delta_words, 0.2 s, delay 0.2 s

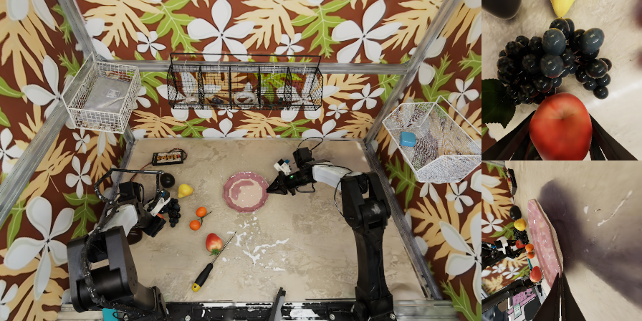R 127 847 532, -79 61 -1, 61 79 2, 3. L -306 847 392, 5 95 32, 84 14 -53, 68. Camera 885, 1 78 63, 100 -1 0

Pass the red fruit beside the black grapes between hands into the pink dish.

R left 8 near 12 tipnear 2 ccw 2 tipleft 4 close 3 L right 3 down 5 near 5 tipnear 1 cw 1 close 6
